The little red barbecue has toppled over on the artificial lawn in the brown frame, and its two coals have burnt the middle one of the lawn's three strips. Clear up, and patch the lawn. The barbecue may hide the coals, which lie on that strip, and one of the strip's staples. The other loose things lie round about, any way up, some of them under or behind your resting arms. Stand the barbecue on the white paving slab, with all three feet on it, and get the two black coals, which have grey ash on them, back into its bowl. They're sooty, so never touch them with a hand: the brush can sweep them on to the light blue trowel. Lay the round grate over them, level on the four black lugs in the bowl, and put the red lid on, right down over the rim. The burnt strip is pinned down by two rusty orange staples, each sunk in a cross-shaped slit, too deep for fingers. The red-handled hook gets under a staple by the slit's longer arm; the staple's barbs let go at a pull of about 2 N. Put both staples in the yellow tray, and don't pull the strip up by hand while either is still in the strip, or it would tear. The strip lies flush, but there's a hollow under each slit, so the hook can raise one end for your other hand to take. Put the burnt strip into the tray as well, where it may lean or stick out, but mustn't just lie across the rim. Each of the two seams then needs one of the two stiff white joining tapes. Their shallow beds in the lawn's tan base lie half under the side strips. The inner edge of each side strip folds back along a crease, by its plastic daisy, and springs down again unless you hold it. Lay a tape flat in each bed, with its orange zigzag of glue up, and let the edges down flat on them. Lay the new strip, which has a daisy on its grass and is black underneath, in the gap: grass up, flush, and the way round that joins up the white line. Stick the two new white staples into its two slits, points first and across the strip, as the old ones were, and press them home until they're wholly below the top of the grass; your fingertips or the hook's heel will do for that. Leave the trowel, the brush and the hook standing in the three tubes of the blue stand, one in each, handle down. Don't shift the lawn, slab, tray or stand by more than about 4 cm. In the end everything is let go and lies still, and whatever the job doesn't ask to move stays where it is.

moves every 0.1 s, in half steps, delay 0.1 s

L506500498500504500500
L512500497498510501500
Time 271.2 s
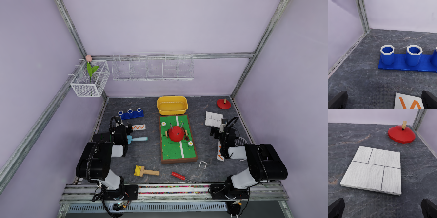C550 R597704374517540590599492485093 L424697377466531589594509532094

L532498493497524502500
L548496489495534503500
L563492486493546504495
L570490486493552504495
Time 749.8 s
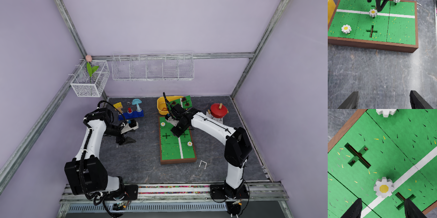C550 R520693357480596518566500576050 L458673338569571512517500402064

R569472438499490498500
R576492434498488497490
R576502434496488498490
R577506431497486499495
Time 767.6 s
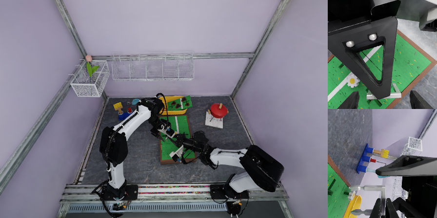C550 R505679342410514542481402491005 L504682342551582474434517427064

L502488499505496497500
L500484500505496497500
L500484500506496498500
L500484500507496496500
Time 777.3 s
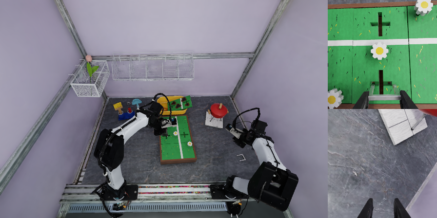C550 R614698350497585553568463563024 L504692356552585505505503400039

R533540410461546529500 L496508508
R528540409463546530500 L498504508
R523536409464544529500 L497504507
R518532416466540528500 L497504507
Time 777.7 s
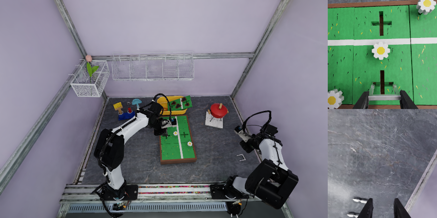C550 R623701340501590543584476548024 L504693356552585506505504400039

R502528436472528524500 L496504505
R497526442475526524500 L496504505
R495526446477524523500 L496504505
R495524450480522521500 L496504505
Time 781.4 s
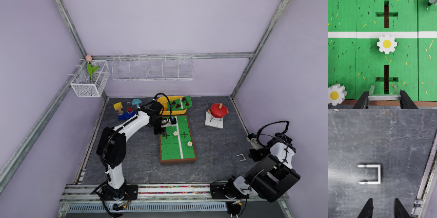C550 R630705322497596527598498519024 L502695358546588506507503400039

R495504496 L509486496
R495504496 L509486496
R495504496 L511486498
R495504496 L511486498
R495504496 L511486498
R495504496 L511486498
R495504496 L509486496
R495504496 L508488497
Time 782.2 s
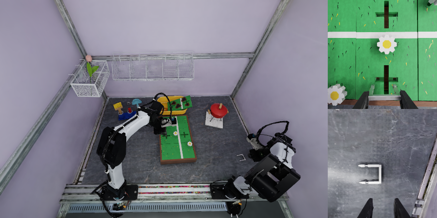C550 R630705322496596527598498519024 L502694358546589506507503400039

R496504498 L505494497
R496502498 L502494499
L502494499
L502494499
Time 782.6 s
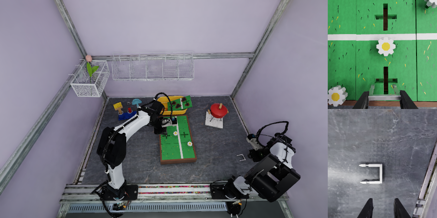C550 R629705322496596526598499519024 L503694358546589506506503400039

L502496499
L502496499
L502496499
L502496499
L502496499
L502496499
L502496499
L502504499498500501500
L502512499497500502500
L502520499495500503500
L500526500493500504500
L499528498493500504500
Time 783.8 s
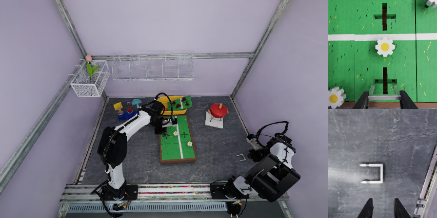C550 R629706322496596526598499519024 L503695358546589504506502400039

L499524498493500504500
L500522500
L500524500
L500524500
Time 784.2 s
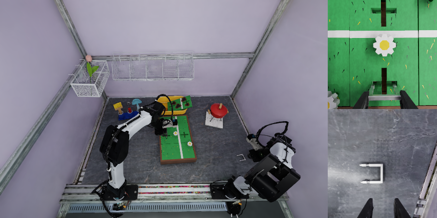C550 R629706322496596526598499519024 L503698358544590502506499400039

L500526500
L500524500
L498530497
L498532497
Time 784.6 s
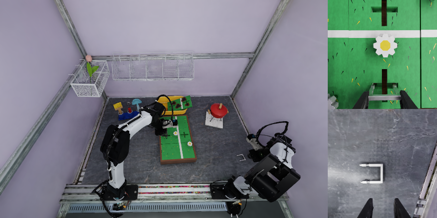C550 R629706322496596526598499519024 L503699358544590502506499400039

L497532499
L497532499
L497530499
L497526499
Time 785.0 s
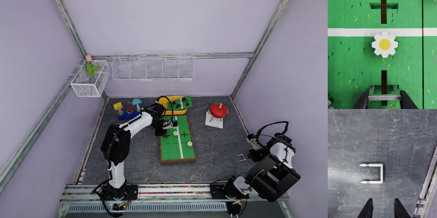C550 R629706322496596526598499519024 L503702358544590501506499400039

L497522499
L497518499
L497518499
L497516499
L497518499
L497518499
L497518499
L497518499
L497518499
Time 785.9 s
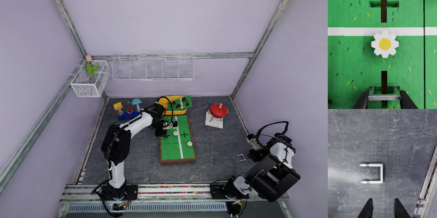C550 R629705322496596526598499519024 L503703358544590501506499400039

L497514499
L497508499
hold
hold
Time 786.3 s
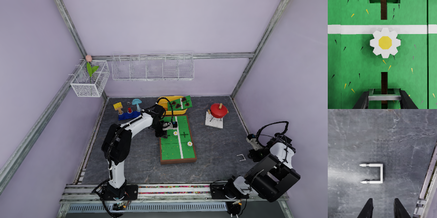C550 R629705322496596526598499519024 L503705358544590501506499400039

hold
R499514503 L497500499500498500517
R497526507 L497498499500498500517
R498542511500498500500 L497498499500498500512
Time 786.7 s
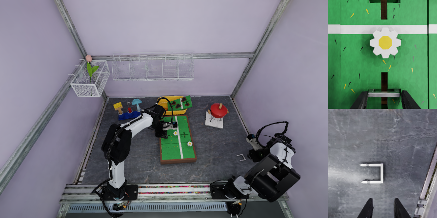C550 R629706322495597526598500518024 L503705358544590501506499400049

R501552519 L499496498
R503552522 L498498497
R506548523502496499500 L498498497
R510538522 L498488497
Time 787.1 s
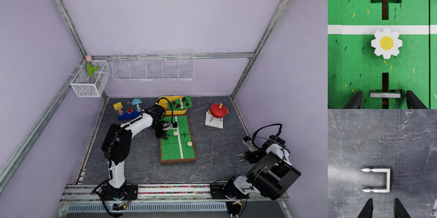C550 R627714322493597524598502519024 L503705358544590502506499400055

R511536524 L498478497
R508530519 L498468497
R504526517 L498456497
R505516514 L499448498499500498500
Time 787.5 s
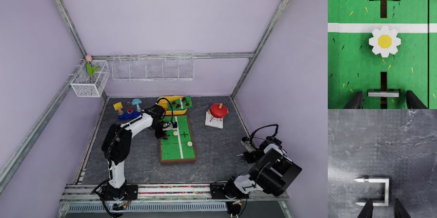C550 R627718324494597525598501520024 L503705357543590501506498400055

R505512511 L501444497
R504508509 L499454488494500499500
R503508508 L501466480492500498500
R502508506 L502472474489500498500
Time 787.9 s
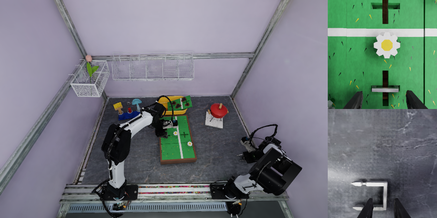C550 R628719325495597526598500520024 L503701358543590501506498400055

R501508504 L504478471486500497500
R501508504 L509478470485500496500
R501508504 L511478471486500493500
R501508504 L513478477488500493500
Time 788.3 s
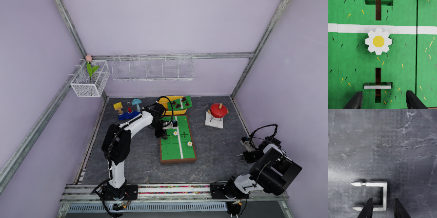C550 R628719325495597526598500520024 L502701355542591496507493401055

R501508504 L510480476488502493500
R501506504 L511482473486502493500
R501504504 L511482478488502493500
R501502504 L511484480489502495500
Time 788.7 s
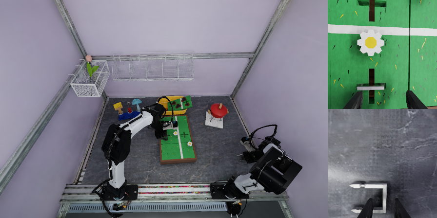C550 R628720325494597525598501520024 L503701353543590493507489401055

R499502503 L511484480489500495500
L510484483489500495500
R501502504 L510484486492500496500
R501502504 L509486489492502496500
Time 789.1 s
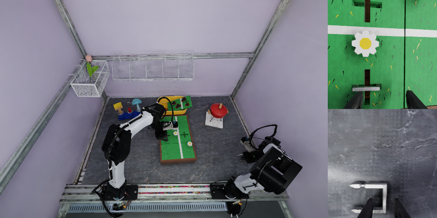C550 R628720325494597525598501520024 L503701352543590491507486401055

R501502504 L508486490495502496500
R501502504 L508486490495502496500
R501502504 L508486490495502496500
R501500504 L508486490495502496500
L508486490495502496500
L508486490495502496500
L508486490495502496500
L507488493
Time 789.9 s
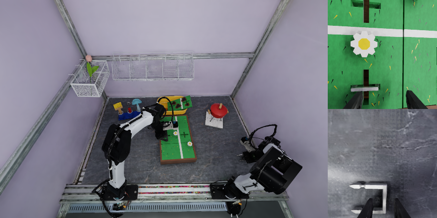C550 R628720325494597525598500520024 L503700351543589490507485401055

L505492494
L502496496
hold
hold
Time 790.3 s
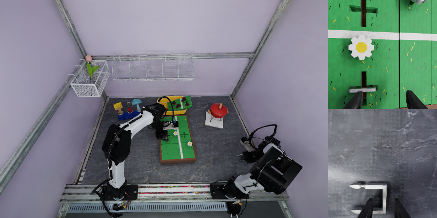C550 R628720325494597525598500520024 L504699351545589488506484401055

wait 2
R499500503500500500495 L500502500
R499500503500500500495 L500506500
R501500502502500499492 L499508498
R503500501502502499492 L501512497
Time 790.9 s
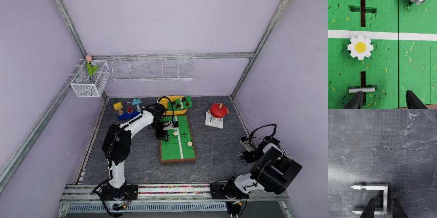C550 R627720325494597525598501521019 L504699350545589488506483402055

R503500501502502499492 L498516497
R502500499500502500494 L498520497
R501500497499500498495 L497522495
R501500497499500498495 L497522495
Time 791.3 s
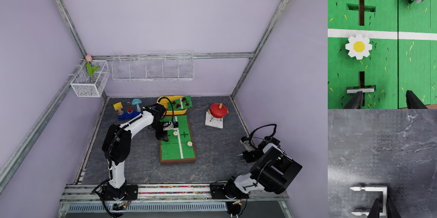C550 R627720326494596526598501520007 L504700350544589487506483402055

R503500498499500498495 L498524497
R503500498 L498526497
R505500497 L499524498
R505500497501500497506 L499526498
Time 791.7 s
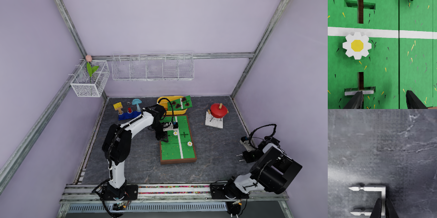C550 R627720326493596526598501520004 L504701350544589487506483402055

R505500497 L498526497
R505500497 L498526497
R503500498 L498524497
R503500498 L498524497
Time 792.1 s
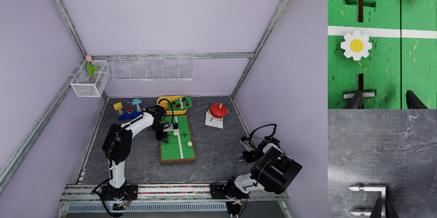C550 R627720326494596526598501520004 L504703350545588488506483402055

R503500498 L497524495
R503500498 L496522493
R503500498 L494520495
R503500498 L496520493
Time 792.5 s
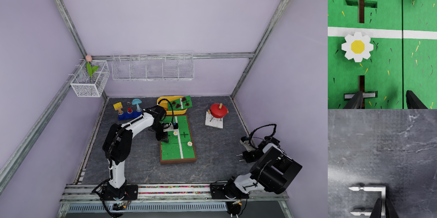C550 R627720326494596526598501520004 L504704350545588488506484401055

R503500498 L496520493
R503500498 L494520495
R503500498 L494520495
L494520495
L496520493
L494520495
L494516495
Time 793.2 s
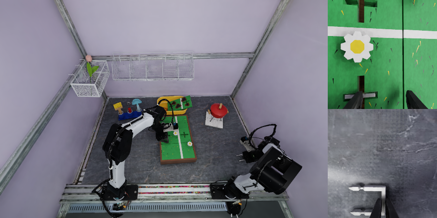C550 R627720326494596526598501520004 L504704350545588488506483402055

L495510496
L496506498
L496506498
L496506498
L497506499
L497506499
L497506499
L497506499
L497506499
L496506498
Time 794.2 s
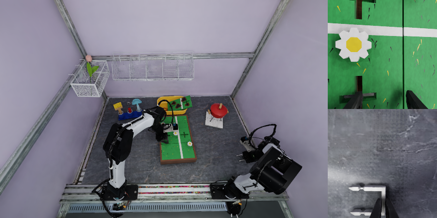C550 R627720326494596526598501521005 L504705350545588487506483402055

L496504498
L496504498
R490490492496500505500 L496498498
R480478482491500508500 L495490496
R482456488494498509500 L494482495497498502500
R484436498500496507500 L493476490
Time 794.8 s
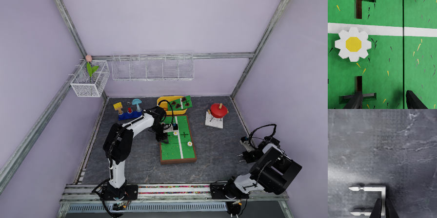C550 R627720324494597524598501521005 L504706350545588487506483402055

R498418536518486498500 L494454495
R505412562529478490500 L495432496
R488426578534468489500 L497420499
R466438588534458494500 L498418501504500499500
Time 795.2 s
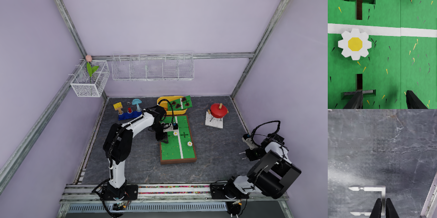C550 R629711328498596529597494525005 L504703349544589486506481402055

R448446591535452495500 L497432499
R445446593537452494500 L497442495
R443440594540452495500 L496450498
R439440592540450495500 L497458499506500498500
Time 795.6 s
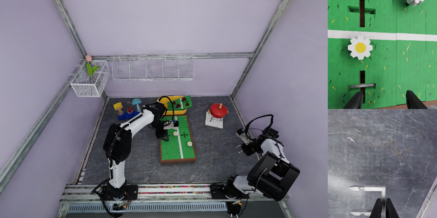C550 R623707338495592539588486545005 L504697350544589485506480402055

R435440585541450496500 L498460501508500497500
R431438583541450496500 L499462503508498497500
R423438579541450496500 L499462503509500496500
R418438575541450496500 L499462503509500496500
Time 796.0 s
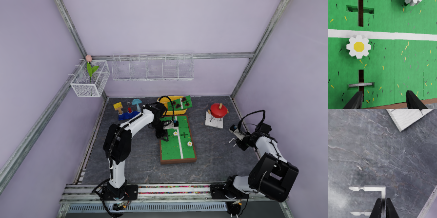C550 R615703349488586550575474561005 L504697349543589484506480402055

R412440567542448498500 L499462503509500496500
R409442559540448499500 L499462503509498496500
R404444551539448500500 L499462503509498496500
R401446546537448501500 L499466503508500497500
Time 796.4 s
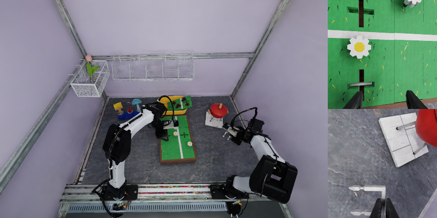C550 R604698358479578560557460572005 L504696349544589485506481402055

R399446540537448501500 L499476503
R397444534538448503500 L499482503
R394444526538448503500 L499482503
R392444522541448504500 L501482504
